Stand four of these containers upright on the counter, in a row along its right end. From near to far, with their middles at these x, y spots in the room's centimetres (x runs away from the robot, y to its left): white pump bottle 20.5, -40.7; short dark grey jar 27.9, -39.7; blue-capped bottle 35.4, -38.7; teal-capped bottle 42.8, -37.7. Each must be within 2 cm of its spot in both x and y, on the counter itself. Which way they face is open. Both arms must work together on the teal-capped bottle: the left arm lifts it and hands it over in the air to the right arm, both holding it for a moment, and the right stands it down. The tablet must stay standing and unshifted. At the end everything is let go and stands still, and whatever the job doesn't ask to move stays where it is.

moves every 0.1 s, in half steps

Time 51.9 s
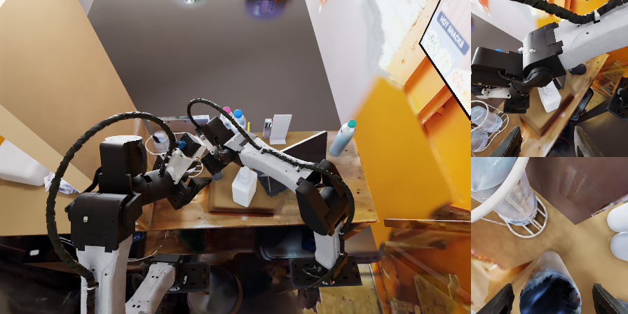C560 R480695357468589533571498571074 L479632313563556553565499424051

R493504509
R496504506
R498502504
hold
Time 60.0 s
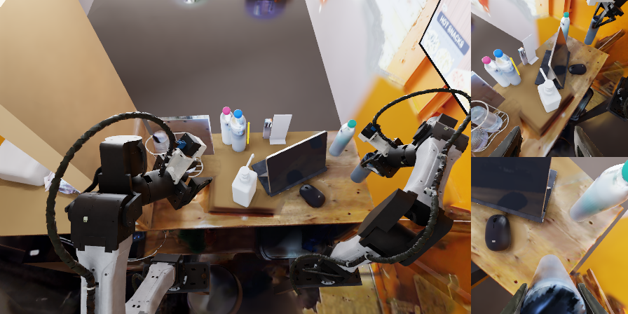C560 R599677345474589537572492569046 L479632313563556553565499424051

R493562487493494517490
R487554491493496517490
R483550493495496518490
R479552490492496519490
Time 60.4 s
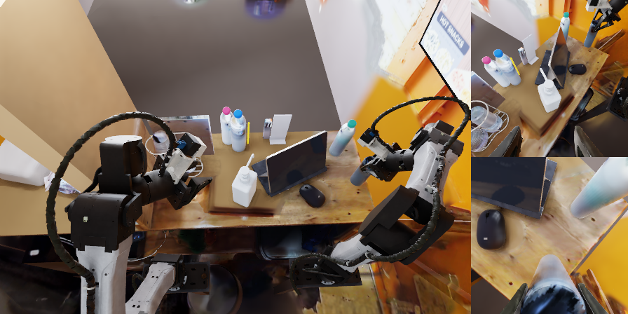C560 R601683345474589537572492569046 L479632313563556553565499424051

R477550488492496519490
R479546488492496519490
R477546488490496519490
R477546488490496519490
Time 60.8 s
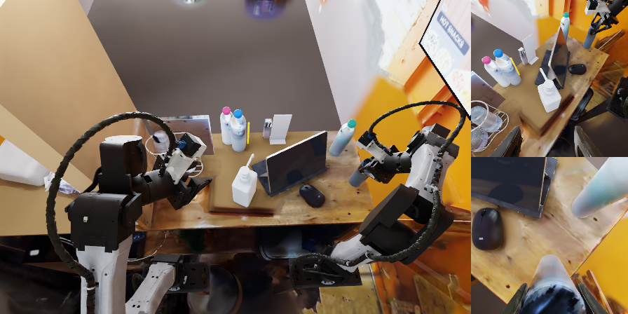C560 R601686345474589537571491570046 L479632313563556553565499424051

R477548486490498519490
R475542484490498519490
R475536484490496519490
R477528486490498519490
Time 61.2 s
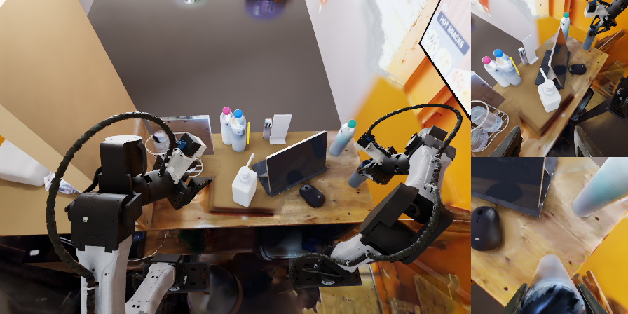C560 R601688345474589537571491570046 L479632313563556553565499424051

R475528486490498519490
R475528484490498521490
R475528484488498521490
R477524484490498519490
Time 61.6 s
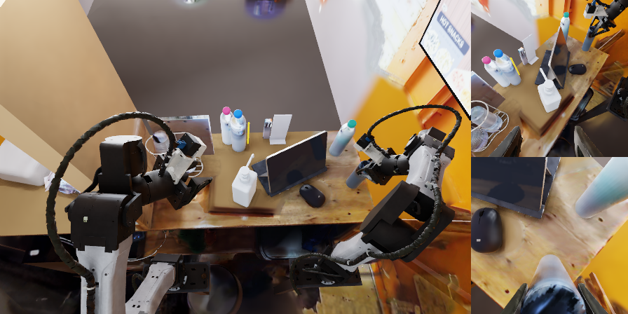C560 R600691345471589536571495570046 L479632313563556553565499424051

R481516486493498513490
R487506489495498508490
R492500493
hold
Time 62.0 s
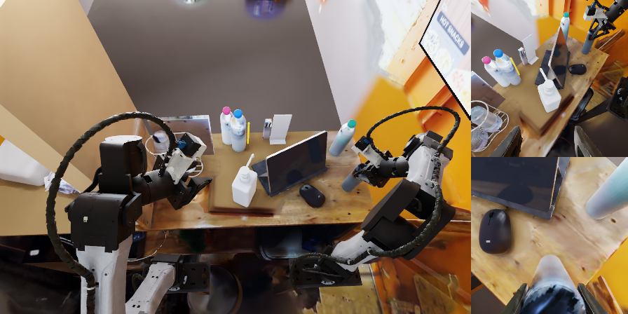C560 R598692343466588534571500571046 L479632313563556553565499424051

hold
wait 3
R502506502
R502514502
R502520502
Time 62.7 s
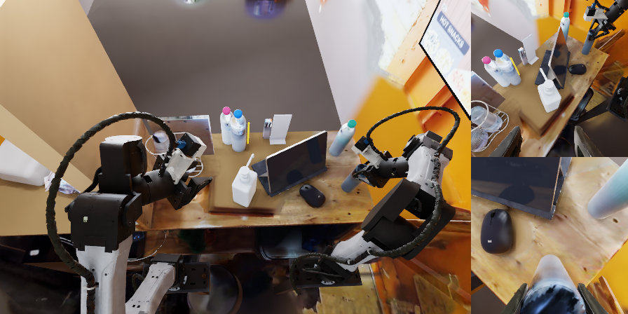C560 R598692343466588533570500571046 L479632313563556553565499424051

R502526502
R504522504
R506516504
R506508506502500496524
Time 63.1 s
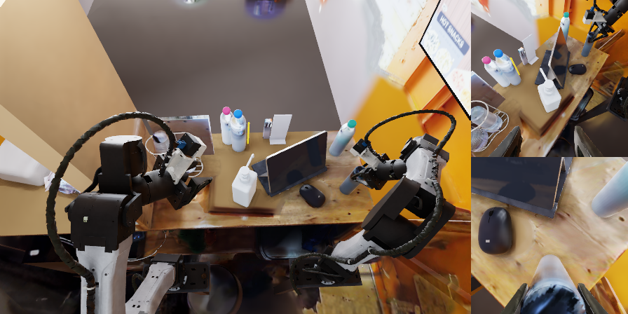C560 R598695343465588533570501571046 L479632313563556553565499424051

R506506504502500496524
R504504504502500498522
R504504502
R504506502
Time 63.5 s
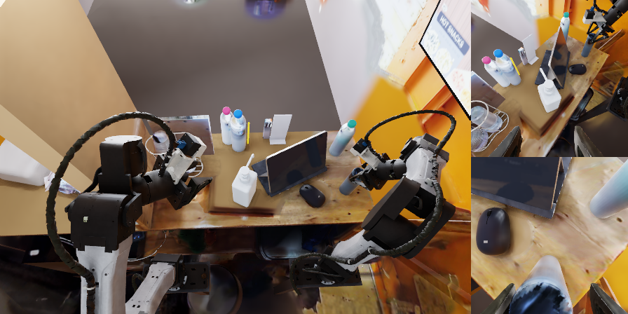C560 R598695343466588533570500571068 L479632313563556553565499424051

R504506502
R502504500
R506486494
R511466489
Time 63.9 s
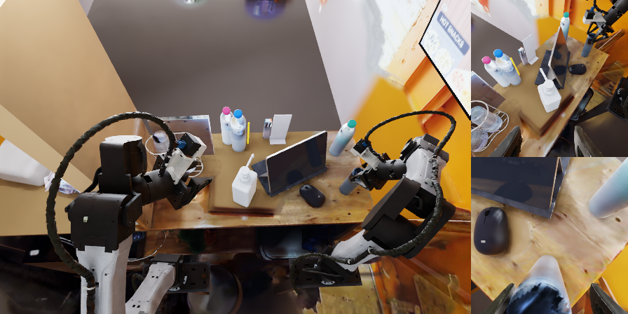C560 R598696343466588534570500571068 L479632313563556553565499424051

R515448483
R515432483
R495422490500496500500
R472416494502494504500
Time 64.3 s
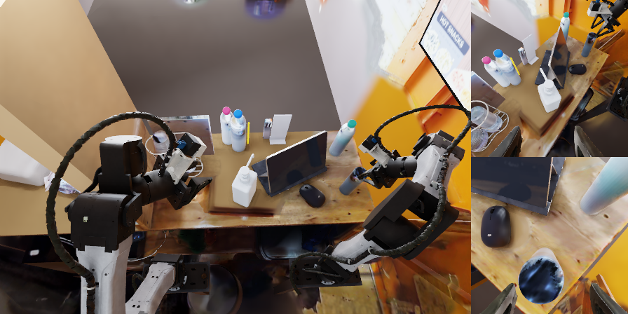C560 R602689342467588535571499570068 L479632313563556553565499424051

R447420506504490506500
R429424512505488508500
R412432523505486508500
R409438529507488509500
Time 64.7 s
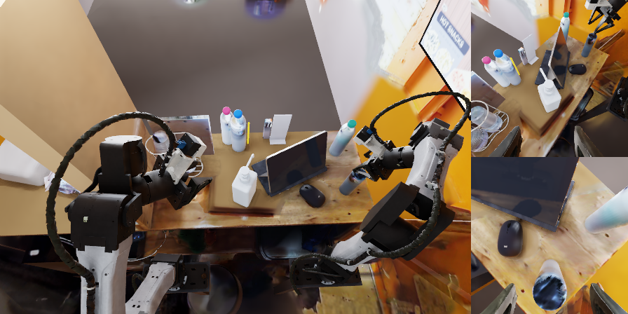C560 R593679345461586533565500576068 L479632313563556553565499424051

R413444531507492509500
R415448533507494509500
R417450538507494509506
R418452542509494509506
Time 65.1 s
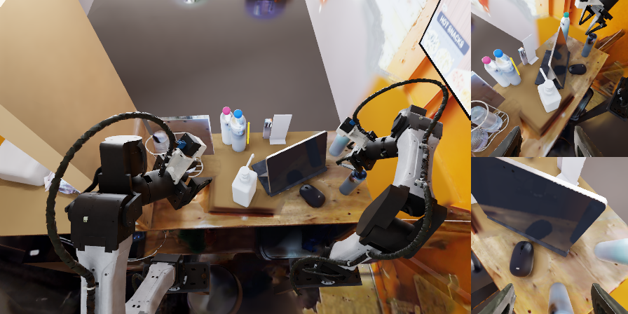C560 R579676350455584531559502581072 L479632313563556553565499424051

R418454546511494507506
R420456546511494509500
R420458548513494509500
R420460550513494509500
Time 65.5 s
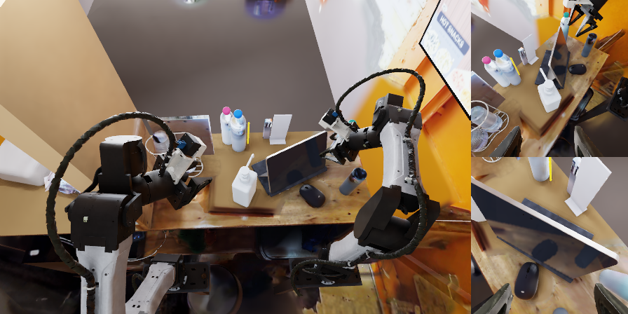C560 R568673355450581530554502584076 L479632313563556553565499424051

R420466552511494509505
R420470554509494511505
R419474556509494511506
R419476556509494511500
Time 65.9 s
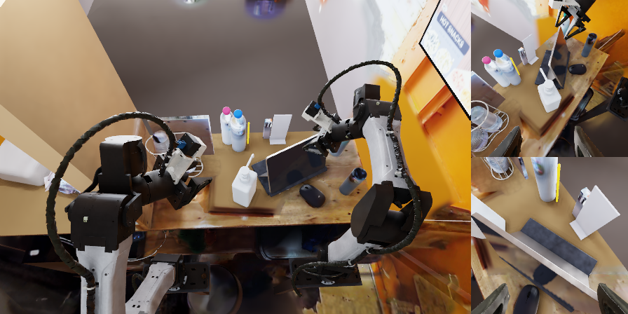C560 R555671362445578529549502587082 L479632313563556553565499424051

R417474556511494511505
R417472556511494511500
R417474556511494511500
R415474558511494513500
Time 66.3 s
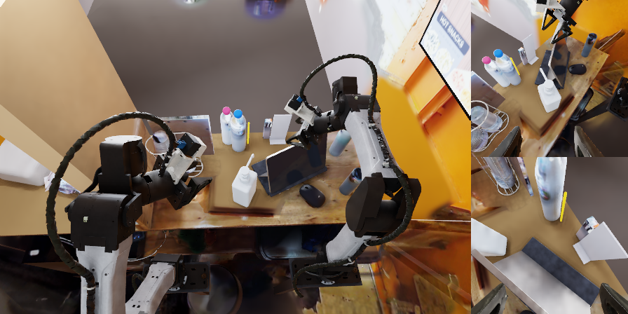C560 R541671369440575527543502590086 L479632313563556553565499424051

R413478555511494513500
R411478555511494513500
R411480555511494513500
R411480555511494513500
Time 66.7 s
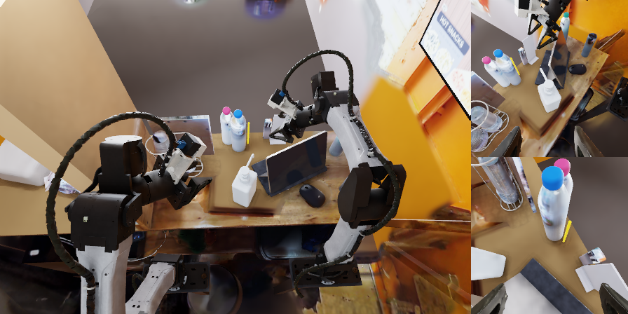C560 R528672375435572525538502592086 L479632313563556553565499424051

R439478541509498509500
R443484538509498509500
R447486536509498507500
R443488538509498507500
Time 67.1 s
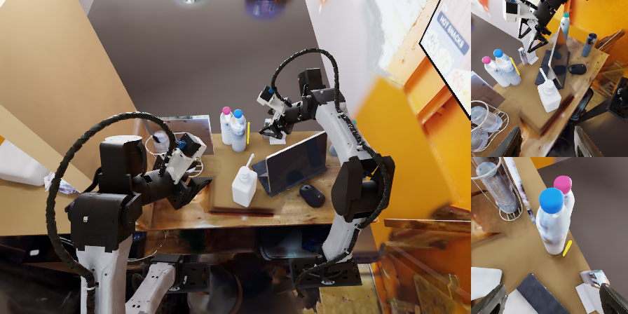C560 R522673379433570524536502593086 L479632313563556553565499424051

R452486528508498507500
R460488525508500505500
R468488524508502505500
R468488524510502505500
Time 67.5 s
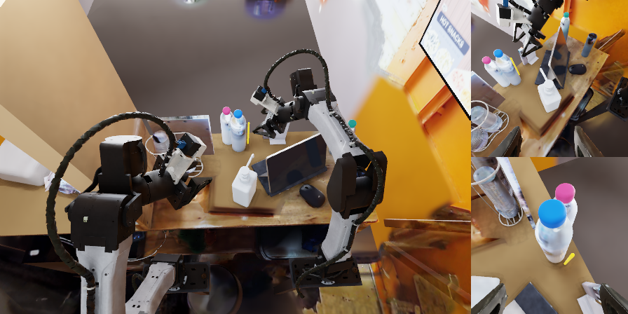C560 R517675381432569523535503594086 L479632313563556553565499424051

R468492524508502503500
R470494522508502503500
R472498520506502502500
R472498520506502500500
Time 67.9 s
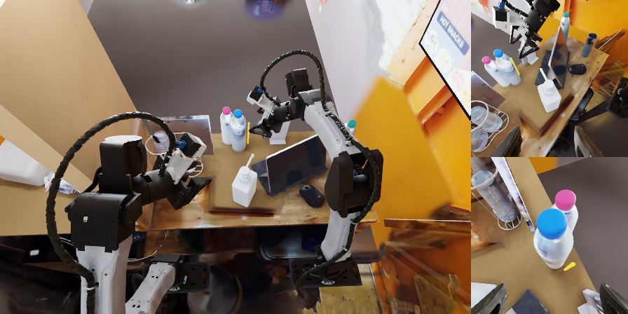C560 R514676383431568524534502594086 L479632313563556553565499424051

R475498518506502500500
R479496516506502500500
R485492517506504500500
R489490515506504500500
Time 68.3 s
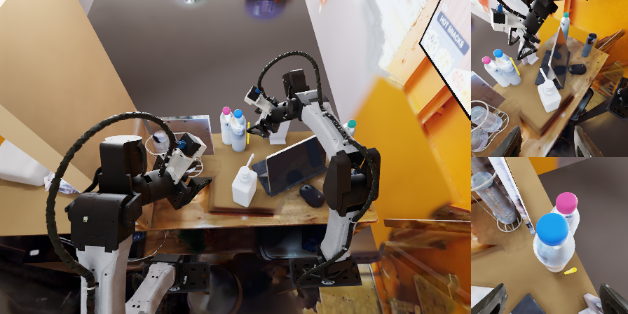C560 R512677383430568524534502594086 L479632313563556553565499424051

R489492513506504498500
R489492513506502498500
R489492511506502498500
R491492511
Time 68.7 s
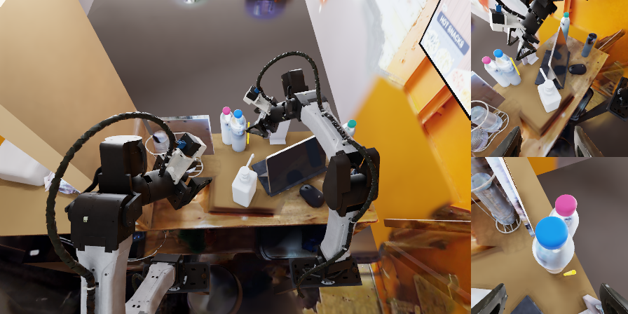C560 R511676384430567524534502594086 L479632313563556553565499424051

R495492510
R497492510
R500494506
R500496504
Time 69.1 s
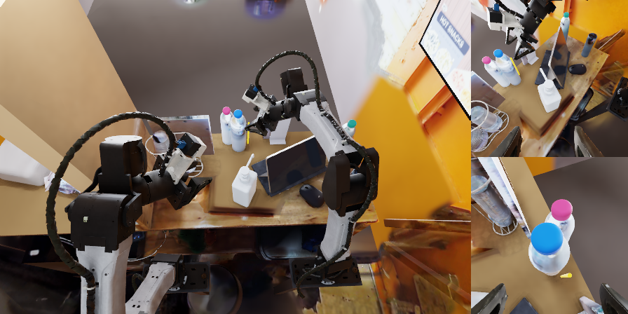C560 R511676385431567526535500594086 L479632313563556553565499424051

hold
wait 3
R480516502
R461532509
R447546514
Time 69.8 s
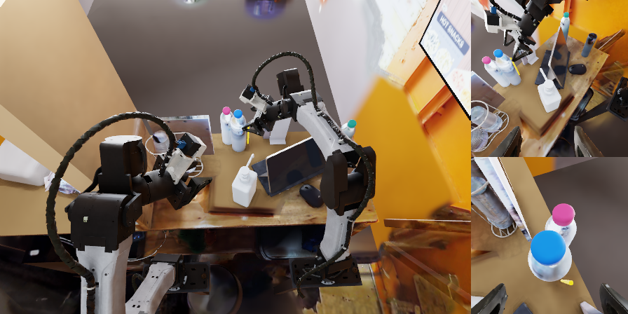C560 R508676386431567526535499594086 L479632313563556553565499424051

R446554518
R458546519
R471538518
R483524515
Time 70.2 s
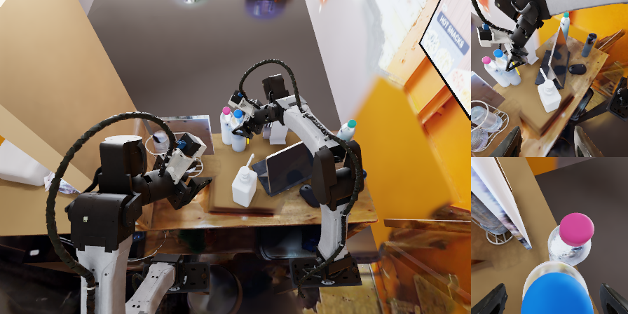C560 R500684388431568525534500594086 L479632313563556553565499424051

R489516511
R498510506
R500508504
R502508502
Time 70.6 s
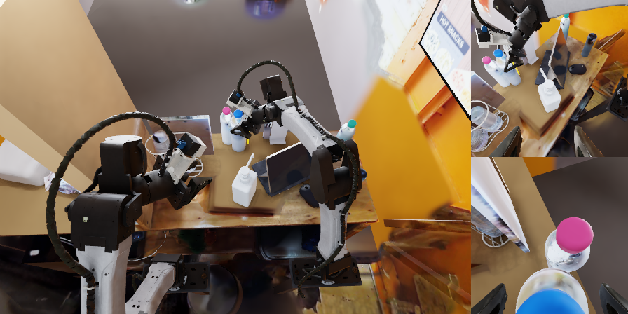C560 R498685389431567526535499594086 L479632313563556553565499424051

R502508500
R502508500
R502508498
R502508498498502500460
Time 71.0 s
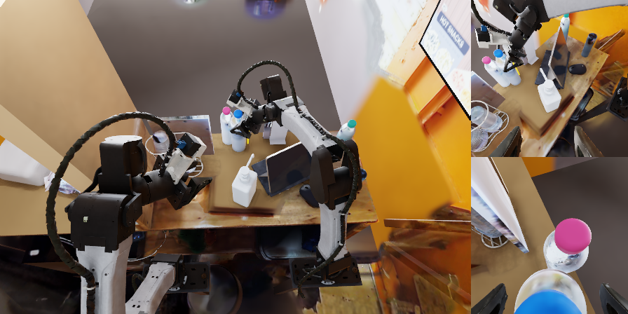C560 R498685389431567527535499594086 L479632313563556553565499424051

R502508498498502500460
R502508496498500500460
R502508498498500498460
R502508498498500498460
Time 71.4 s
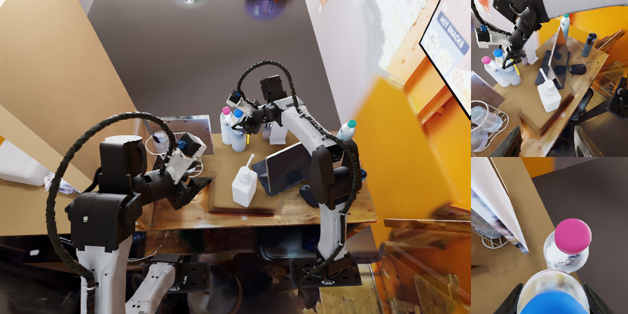C560 R498685389430567527535499594054 L479632313563556553565499424051

R502508496498500498460
R504498494
R507486491
R509466485
R514444479
R512446479
R512448479
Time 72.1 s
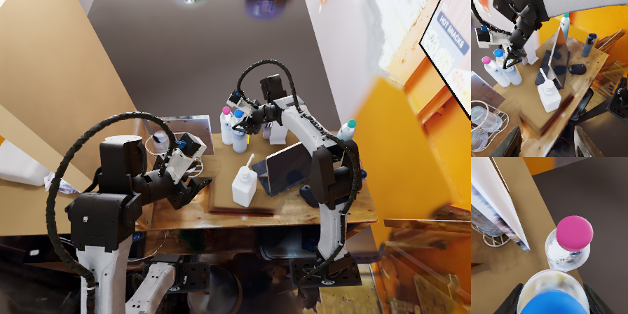C560 R499685389431568526535500594053 L479632313563556553565499424051

R509448483
R507448487
R507446487
R505446488
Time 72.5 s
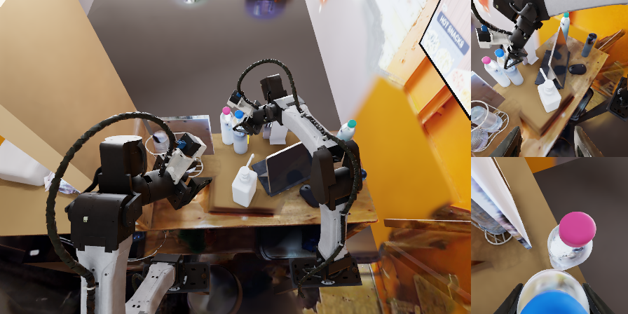C560 R499685387433570524536502593053 L479632313563556553565499424051

R503448490506500504490
R498450498509498507490
R493452508513498509490
R491456513515498509490
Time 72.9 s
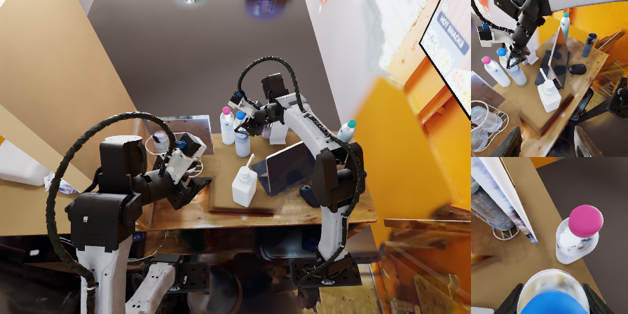C560 R501682385434571523536504593053 L479632313563556553565499424051

R489464515513498509490
R489474513511498507490
R489482511508498507490
R494490506504498504490
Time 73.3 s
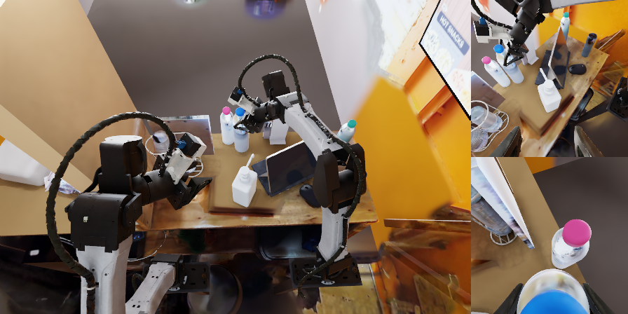C560 R500679386432569526536500593053 L479632313563556553565499424051

R496494504
R496498502
hold
hold
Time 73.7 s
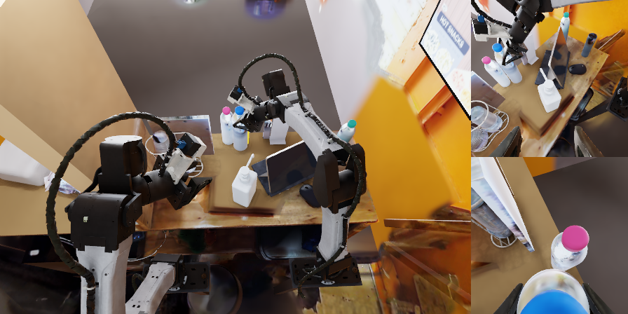C560 R499678387431567526535499594053 L479632313563556553565499424051

R500504500
R500504500
R500506500
R502506500
R502506500
R500506498
R500484496
R502462496
R505440484498502500490
R508434471498504500490
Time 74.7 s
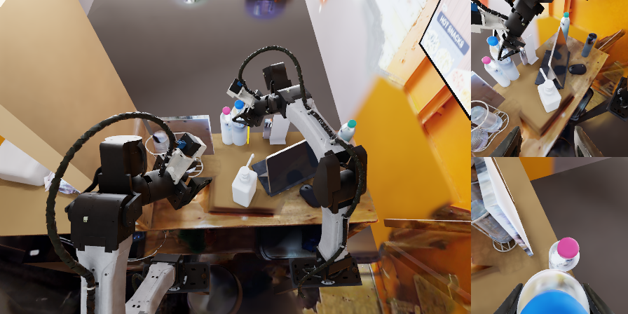C560 R499671387430566528535497593053 L479632313563556553565499424051

R520438453494508500490
R530432444492510497490
R542426449496512498490
R552430456496514496490
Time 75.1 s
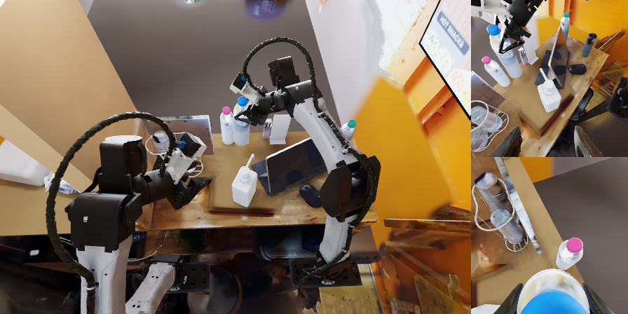C560 R501661381430565529537499593053 L479632313563556553565499424051

R561438467496516496490
R572446478494520494490
R582452482494520494490
R582454482494520494490
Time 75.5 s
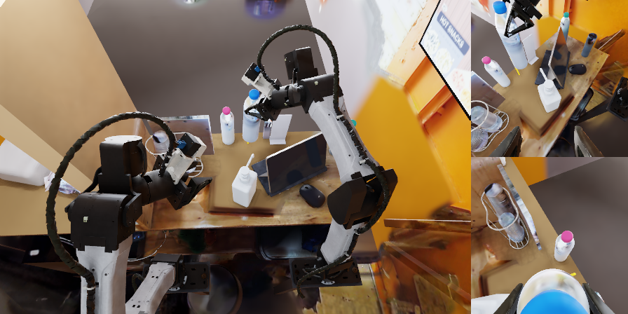C560 R511648377432565534544499590053 L479632313563556553565499424051

R582456478494520494490
R582456476494520494490
R582458474496520494490
R582460474496518494490
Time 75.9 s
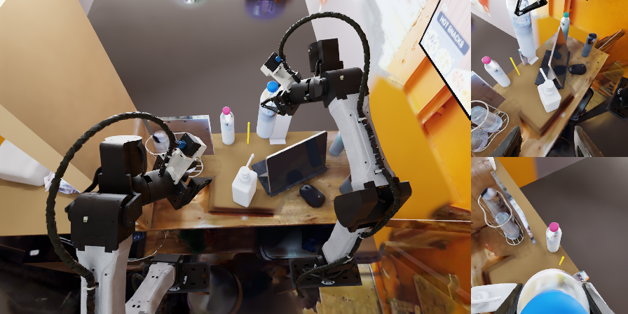C560 R522639375436565541553499585053 L479632313563556553565499424051

R582466472494518494490
R582470472494518496490
R585480469494516496490
R585488463494514496490
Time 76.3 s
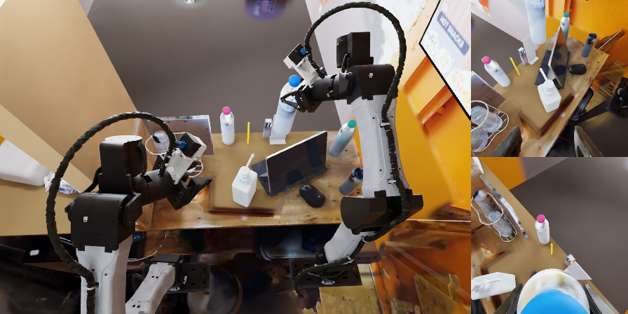C560 R536632372441565547562499578053 L479632313563556553565499424051

R584494458494512496490
R580498456496510496490
R578502456496508498490
R578510456494508498490
